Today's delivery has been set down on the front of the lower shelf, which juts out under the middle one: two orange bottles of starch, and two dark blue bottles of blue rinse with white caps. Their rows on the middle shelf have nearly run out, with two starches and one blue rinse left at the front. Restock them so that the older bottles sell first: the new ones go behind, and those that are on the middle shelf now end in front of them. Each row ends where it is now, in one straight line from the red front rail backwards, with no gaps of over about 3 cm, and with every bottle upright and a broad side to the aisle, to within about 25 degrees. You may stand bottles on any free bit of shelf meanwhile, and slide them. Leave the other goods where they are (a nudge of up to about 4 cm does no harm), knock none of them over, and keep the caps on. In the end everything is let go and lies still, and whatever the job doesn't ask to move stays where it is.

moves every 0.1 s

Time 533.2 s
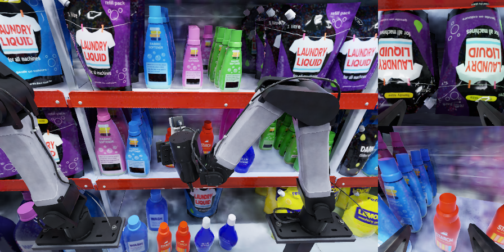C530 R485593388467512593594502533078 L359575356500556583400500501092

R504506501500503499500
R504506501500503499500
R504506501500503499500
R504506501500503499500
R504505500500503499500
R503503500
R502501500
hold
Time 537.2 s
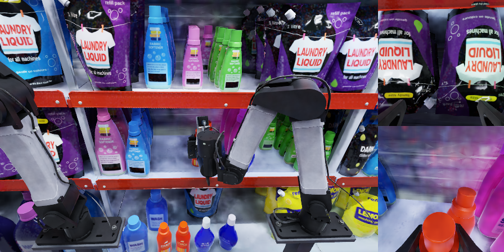C530 R510598403488507599599495512042 L359575356500556583400500501092

R510482501502496506490
R501481500503495507490
R500482500503496507490
R502482500503497506490
R502482500503497507490
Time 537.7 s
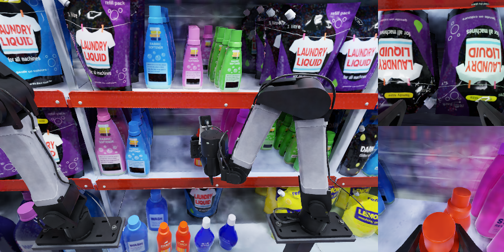C530 R512598403487508599599495513042 L359575356500556583400500501092

R502482500503497507490
R502482500503497507490
R502482500503497507490
R502482500503497507490
R502483501503498506490
R501487501502499505490
R500493501
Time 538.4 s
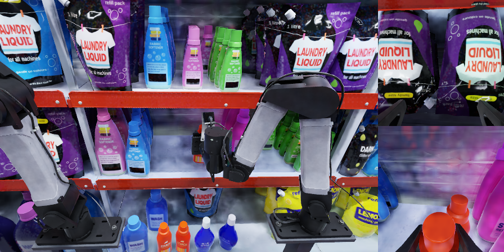C530 R512594403485505599599499515042 L359575356500556583400500501092

R500497500
hold
hold
hold
hold
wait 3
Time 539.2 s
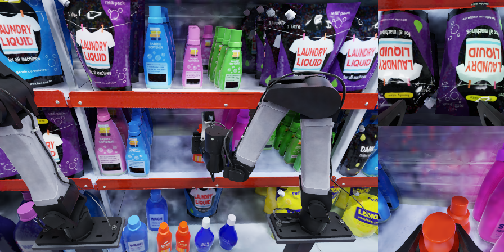C530 R512593403484505599599500516042 L359575356500556583400500501092

hold
R509507501498499499490
R518514502495498498490
R521517503493498498490
R516518503493498499490
R506515501494498499490
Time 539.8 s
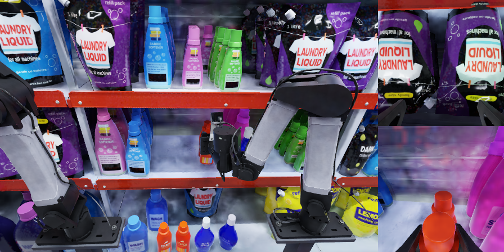C530 R519596404484509598599501516042 L359575356500556583400500501092

R500513499496498498490
R498509499497499498490
R499507499498499498490
R500506499498500498538
R500506499498500498538
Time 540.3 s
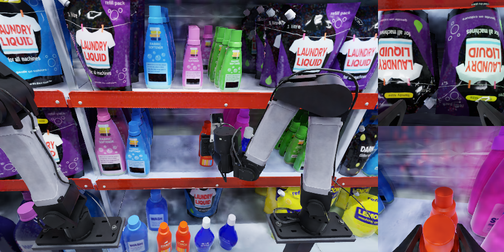C530 R519598404482511598598501518046 L359575356500556583400500501092

R500506499498500498532
R500508499498500497500
R500510499498500496500
R500510499498500496500
R500510499498500496500
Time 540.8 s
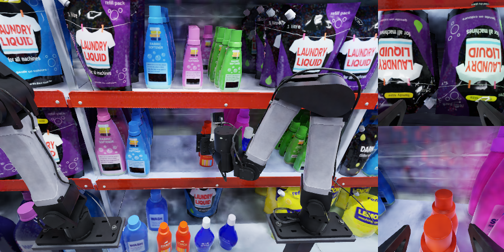C530 R519597404482510598598502518078 L359575356500556583400500501092

R501517484497501496500
R503523469496501495500
R502535456494501493500
R503543453494502491500
R498546454495504492500
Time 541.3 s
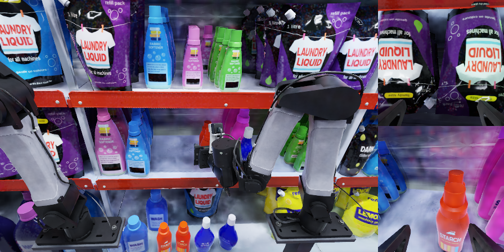C530 R515602391476514596597504524078 L359575356500556583400500501092

R495551453496504491500
R493554453498503491500
R491552456500503493500
R492553463500503494500
R494554469501503494500
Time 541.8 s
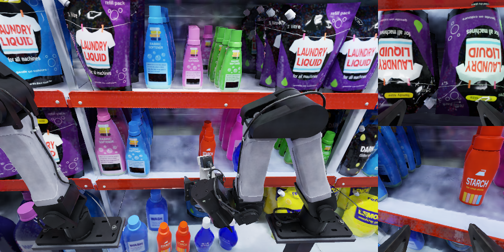C530 R507621371470520593595502530078 L359575356500556583400500501092

R495558476501503494500
R496563478501503493500
R495568480500502492500
R495571481499501492500
R498569484499501492492
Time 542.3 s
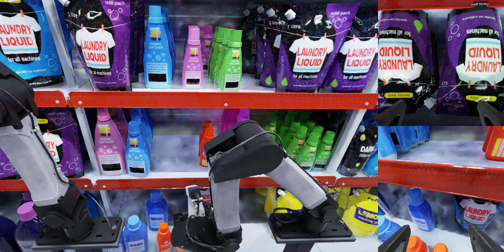C530 R498644362468525591595505532077 L359575356500556583400500501092

R501567485499501491492
R504558488499501491495
R506552490500500491500
R512537495502500490500
R516526498503501489500
